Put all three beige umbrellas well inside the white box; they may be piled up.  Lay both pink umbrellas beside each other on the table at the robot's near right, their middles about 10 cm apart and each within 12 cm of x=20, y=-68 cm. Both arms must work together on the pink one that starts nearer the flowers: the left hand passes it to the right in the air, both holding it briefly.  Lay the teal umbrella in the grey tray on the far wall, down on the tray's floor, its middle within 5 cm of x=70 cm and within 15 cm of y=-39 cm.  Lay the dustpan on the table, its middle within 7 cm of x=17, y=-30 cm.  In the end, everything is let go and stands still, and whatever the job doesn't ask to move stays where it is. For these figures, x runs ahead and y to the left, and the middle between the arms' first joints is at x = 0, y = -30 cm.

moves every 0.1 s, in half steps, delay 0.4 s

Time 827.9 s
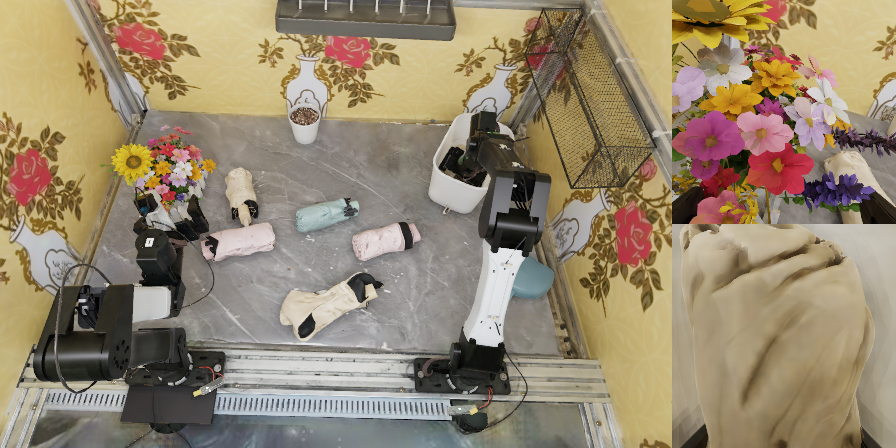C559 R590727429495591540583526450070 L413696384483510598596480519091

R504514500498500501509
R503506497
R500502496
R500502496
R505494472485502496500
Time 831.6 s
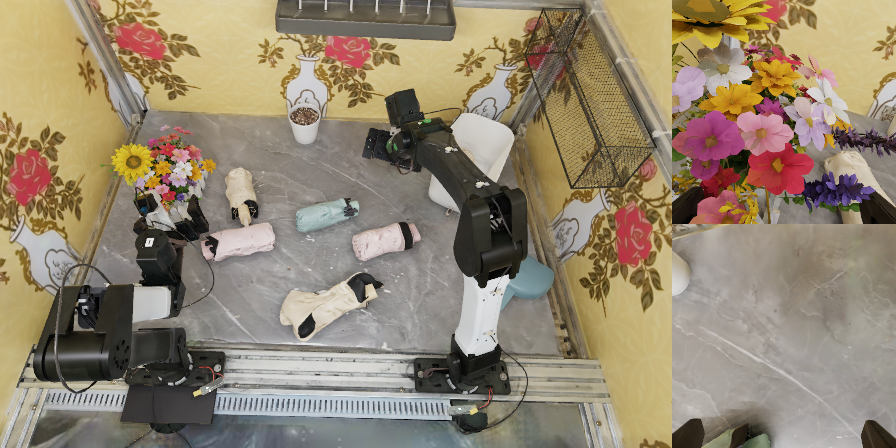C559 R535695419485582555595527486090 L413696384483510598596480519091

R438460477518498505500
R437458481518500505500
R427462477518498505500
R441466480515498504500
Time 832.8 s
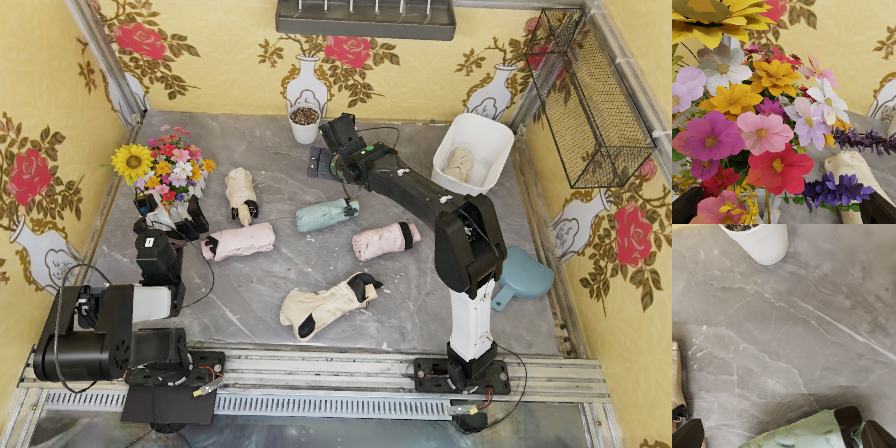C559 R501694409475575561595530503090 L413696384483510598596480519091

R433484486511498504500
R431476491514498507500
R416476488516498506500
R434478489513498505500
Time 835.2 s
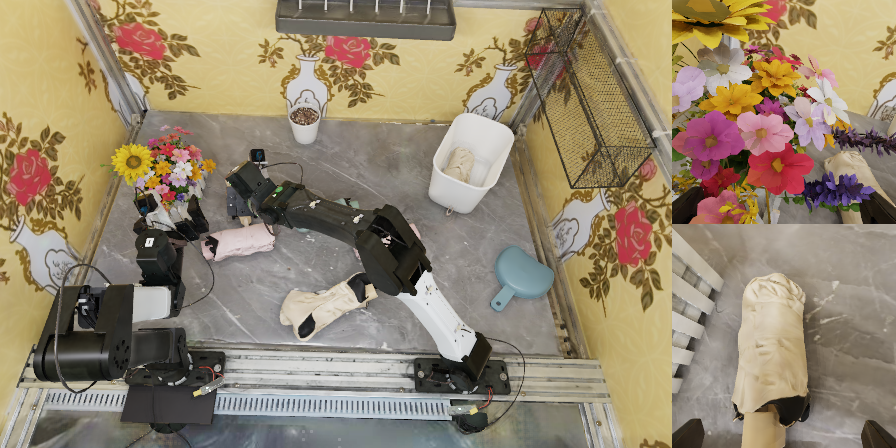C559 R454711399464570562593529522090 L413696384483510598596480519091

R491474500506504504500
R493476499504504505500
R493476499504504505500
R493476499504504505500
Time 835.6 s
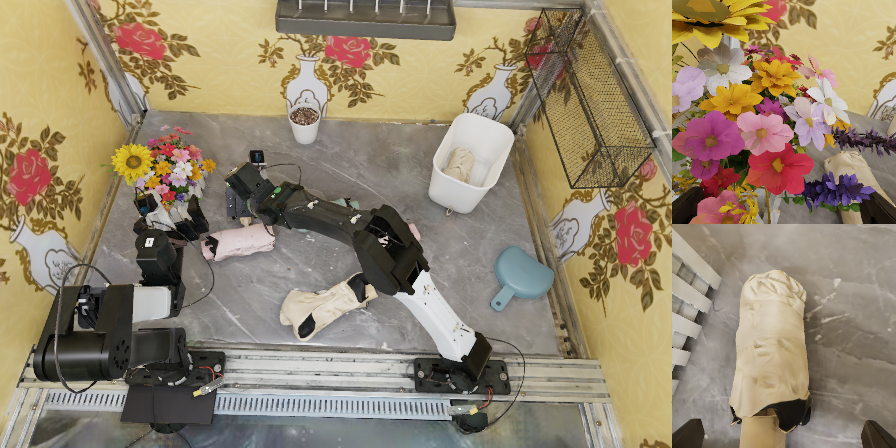C559 R454712400464570562593529522090 L413696384483510598596480519091

R493476499504504505500
R493476499504504505500
R493478499504504505500
R495482498
R497486497
R500488500
R501488502
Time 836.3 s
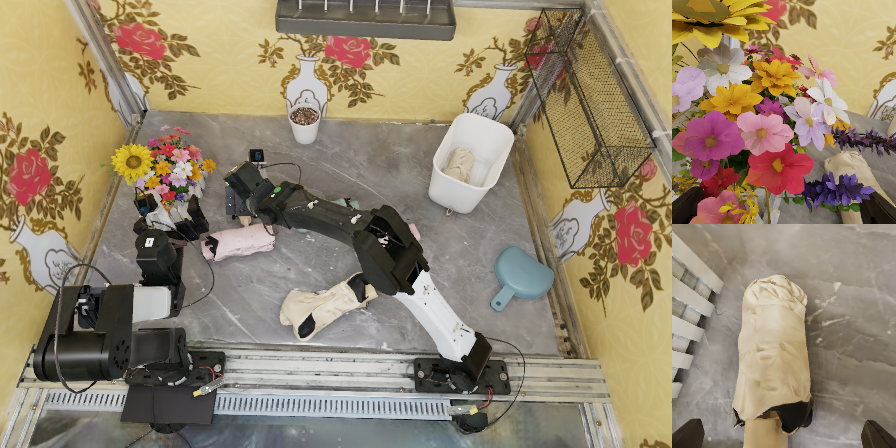C559 R453711400464569563593529521090 L413696384483510598596480519091

R500488500
R500488500
R500488500
R500488500
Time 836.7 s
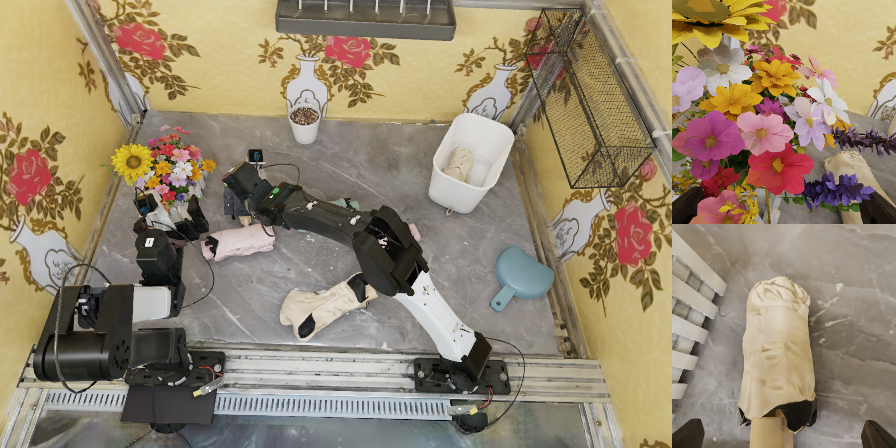C559 R453710400464568563593530521090 L413696384483510598596480519091

R500488500
R498488501
R498490501
R498490501
R498490501
R500490500
R500490500
R491502504503500503500
R484512509504500505500
R480538513
R478564514500500500500
R478584519
R479586522
R481570521498500496500
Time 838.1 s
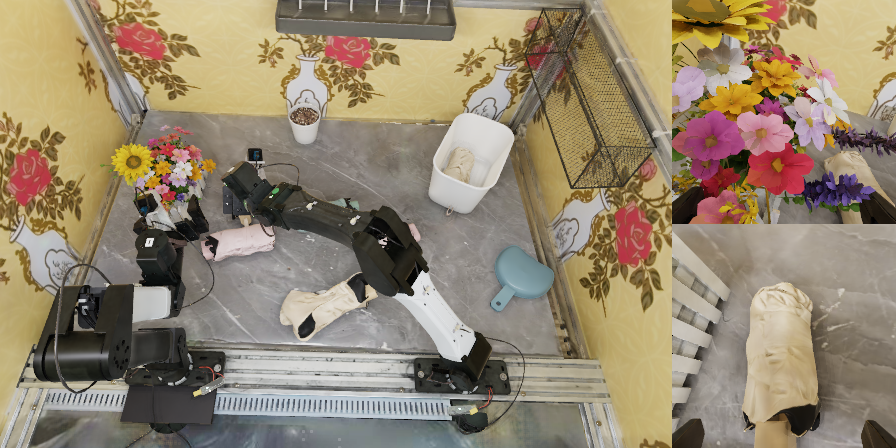C559 R452709400463566565593531521090 L413696384483510598596480519091

R484552522
R487536521
R493532518
R496534515
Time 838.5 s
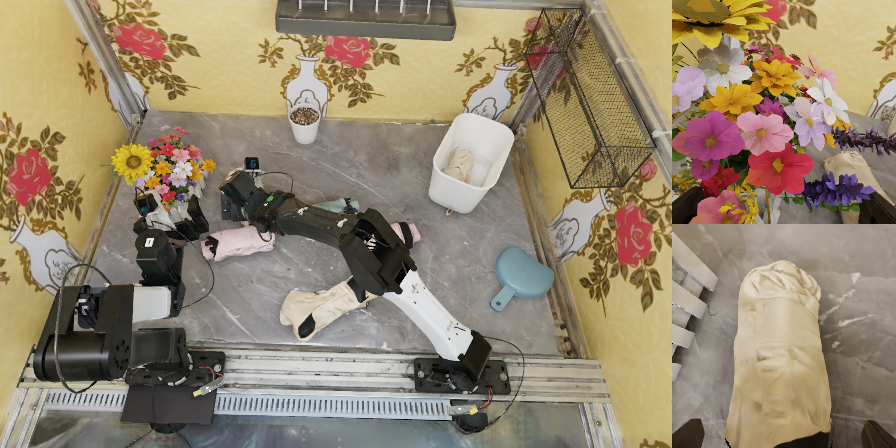C559 R448721403464568564593530521090 L413696384483510598596480519091

R497536514
R500532511498500496460
R501526508498500496460
R504520505498498496460
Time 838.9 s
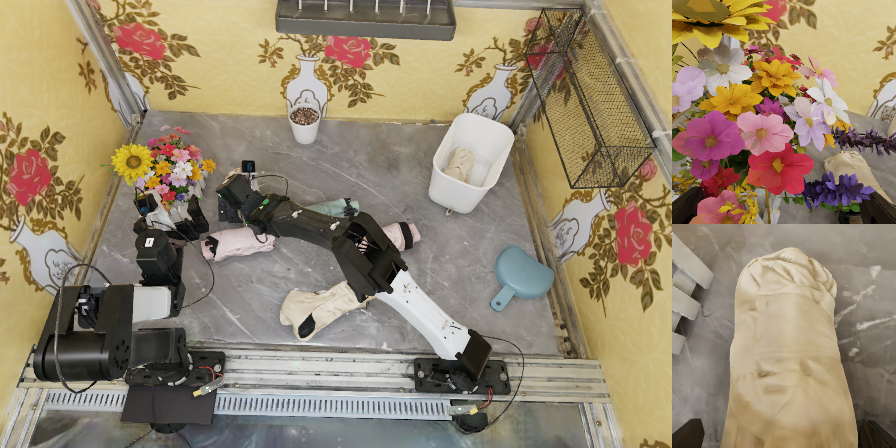C559 R445725405463567565593531521090 L413696384483510598596480519091

R506518504497498497460
R506518504497498497460
R505518502497498497460
R519512498492498491490
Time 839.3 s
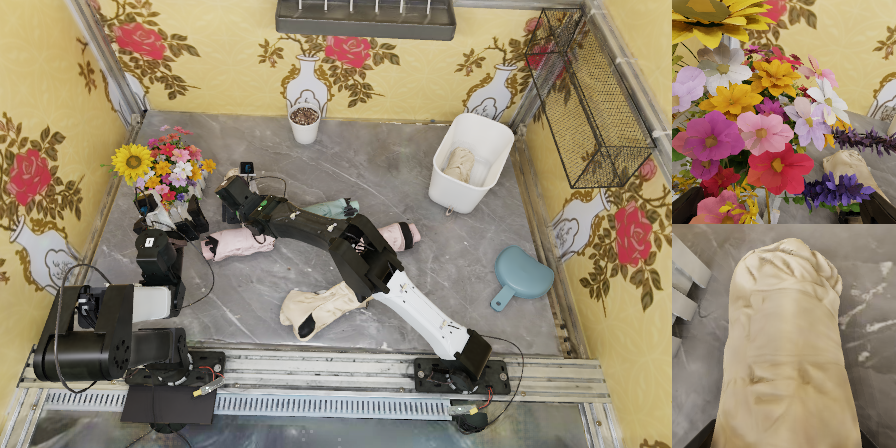C559 R444727406463567565593531521066 L413696384483510598596480519091

R533504495487496484490
R535462505490496487490
R536422517492496492490
R542386532500496500490
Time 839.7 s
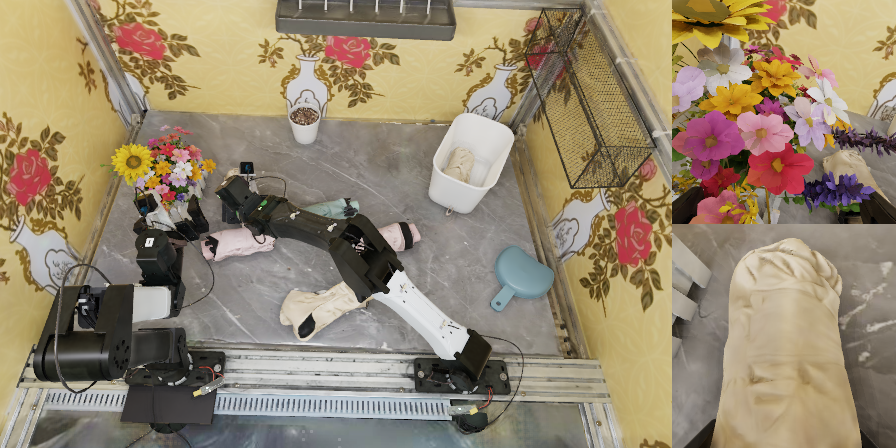C559 R444727406463567565593531521066 L413696384483510598596480519091

R545356544506496508490
R533368536509498511490
R544368531511502510490
R555378522511504506490
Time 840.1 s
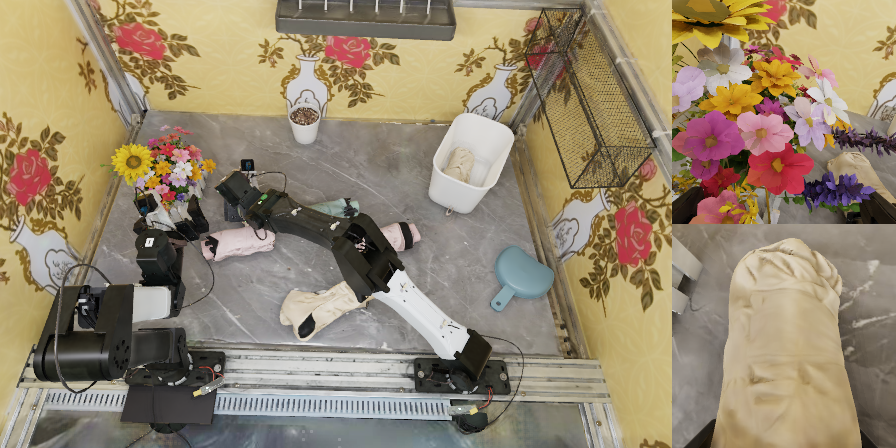C559 R447725405466572561594527520066 L413696384483510598596480519091

R575390517509506500490
R564408518509506500490
R574416524508510499490
R581420526510512498490
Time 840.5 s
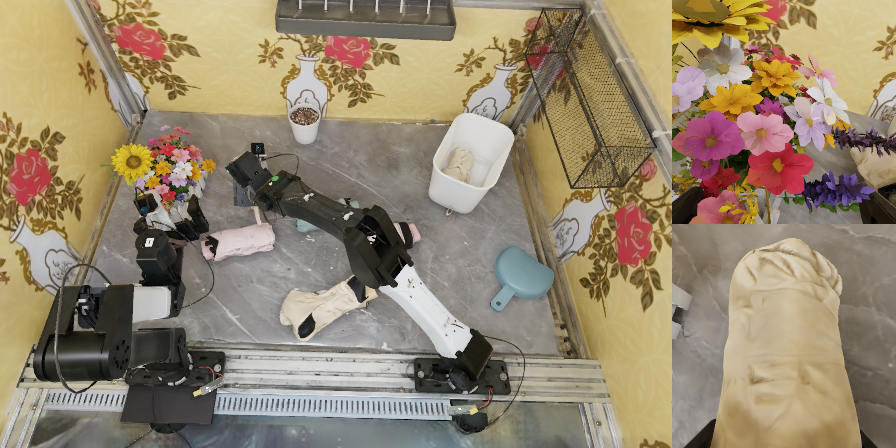C559 R454716410468572561595526519066 L413696384483510598596480519091

R592422521508514494490
R574422520510510498490
R577418521512512497490
R584422518512512497490
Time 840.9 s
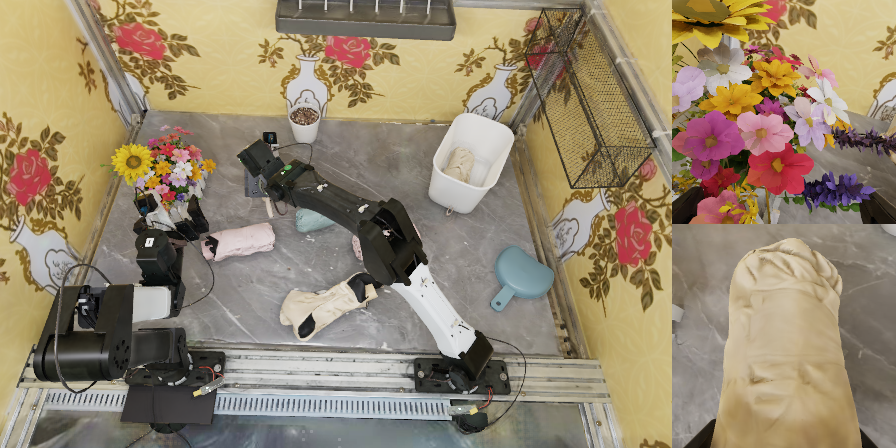C559 R463710411472573562596524515066 L413696384483510598596480519091

R598428514508514494490
R583432516509512496490
R584432518511512495490
R588434516510512493490
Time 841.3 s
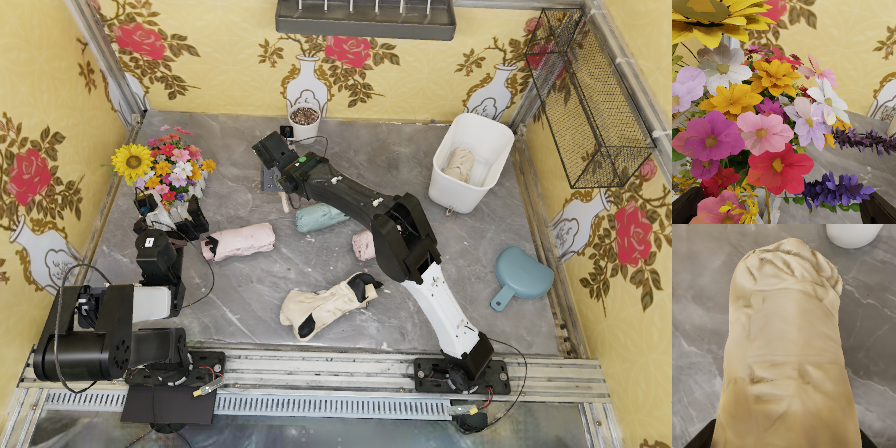C559 R474706413478575563598520510066 L413696384483510598596480519091

R599436511509512492490
R582436512508512494490
R587436514510512493490
R589436514509512492490
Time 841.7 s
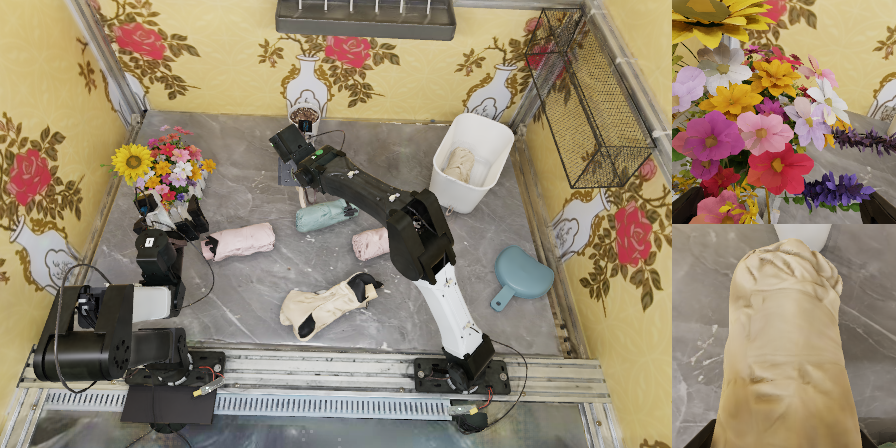C559 R486703414486576563599515504066 L413696384483510598596480519091

R601440511509514490490
R585442509508512492490
R587440510509512492490
R591442508509512490490
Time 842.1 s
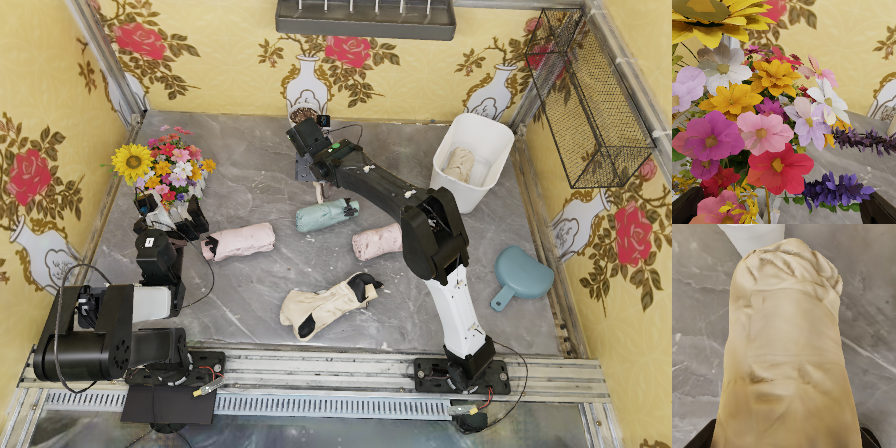C559 R497700415492577564599511498066 L413696384483510598596480519091

R603444505506514489490
R586446506508512492490
R590446507509512490490
R591446504509512490490
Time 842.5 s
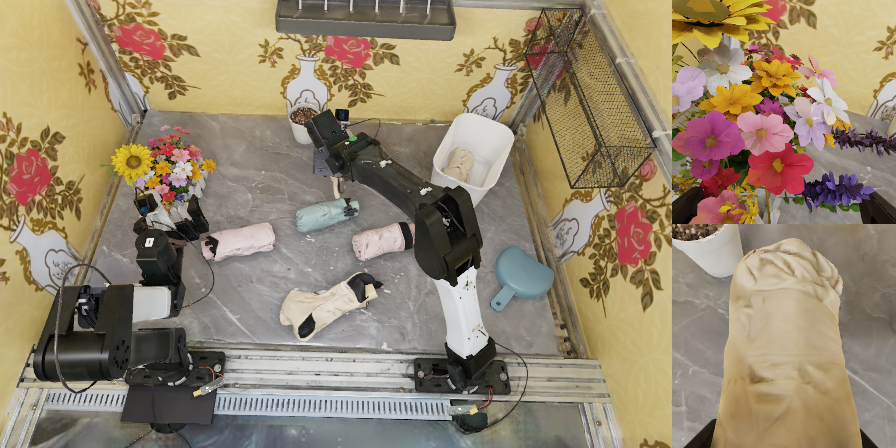C559 R509697416500577564600507493066 L413696384483510598596480519091

R602446504506512489490
R585448504507512491490
R589446505509512490490
R590448502508512488490
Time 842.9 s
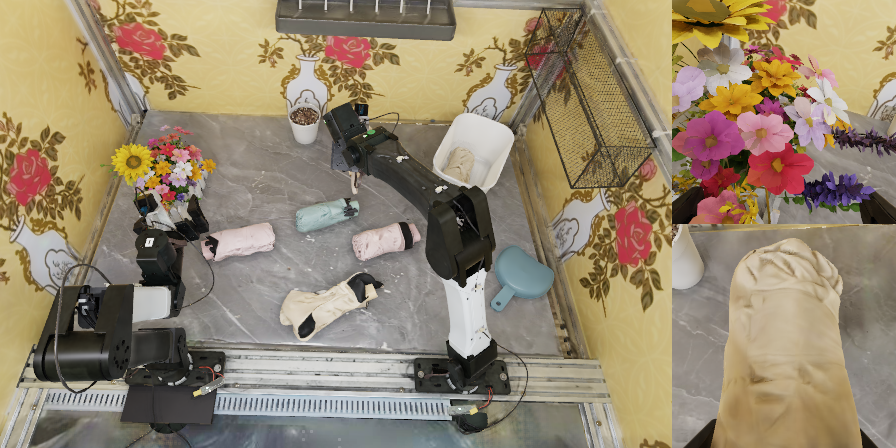C559 R521694418507577563599502487066 L413696384483510598596480519091

R598446501507512486490
R586448502506512489490
R590448502508512488490
R591448499506512489490
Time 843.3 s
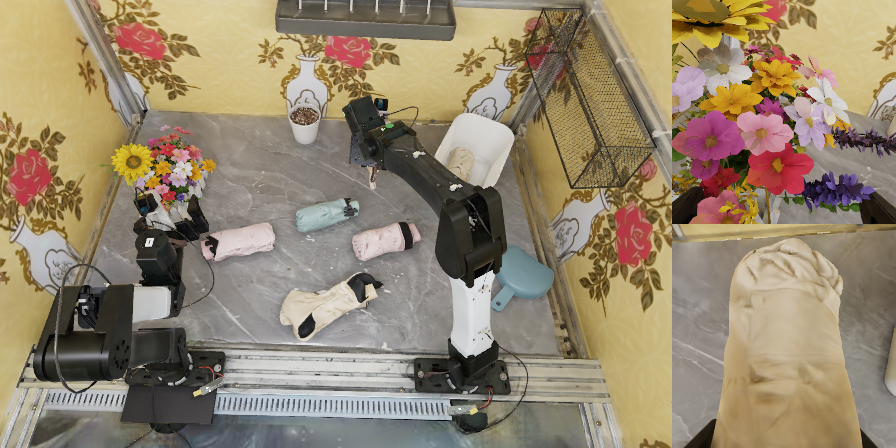C559 R532692419514577562598498481066 L413696384483510598596480518091

R601442502508514488490
R587444499509512490490
R587442499508512488490
R587440499508512488490
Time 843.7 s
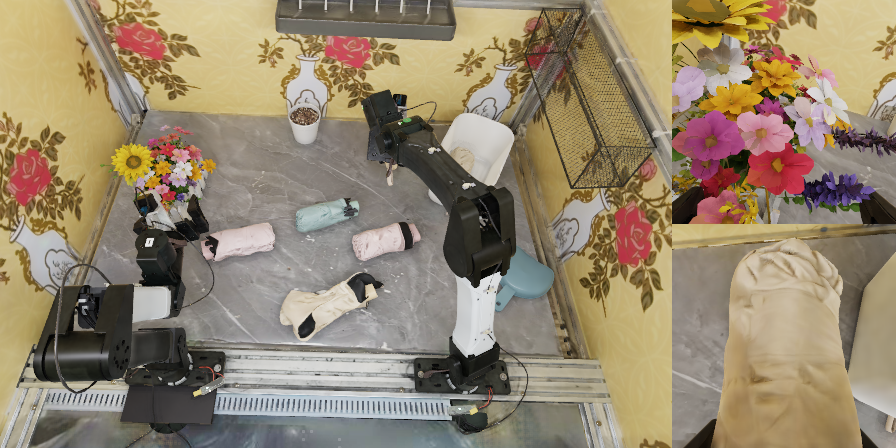C559 R544690420521577561597493476066 L413696384483510598596480518091

R597438502509512485490
R584436503510512489490
R586430506514512487490
R586424508515512489490
